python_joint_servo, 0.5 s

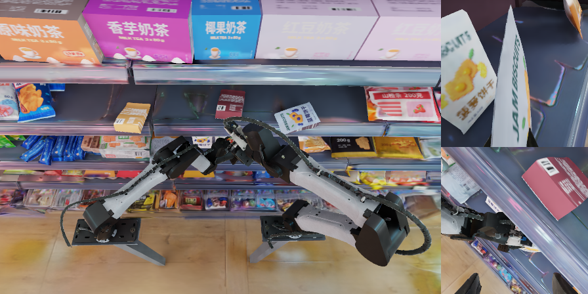R joints 41 57 38 -25 12 -15, 250 -139 384, 68 31 -67, 64 -69 33, 63. L joints -48 177 106 50 9 11, 408 -191 65, 49 -80 -35, -87 -48 -13, 21. Camera -181 -45 1111, 49 -3 -87, -2 -100 2
right.servo_j([0.716, 0.999, 0.670, -0.428, 0.214, -0.259])
right.gripper.move(0.063)
left.servo_j([-0.846, 3.087, 1.854, 0.870, 0.157, 0.198])
left.gripper.move(0.021)

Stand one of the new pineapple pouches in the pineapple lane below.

left.servo_j([-0.843, 3.066, 1.797, 0.923, 0.169, 0.205])
left.gripper.move(0.063)
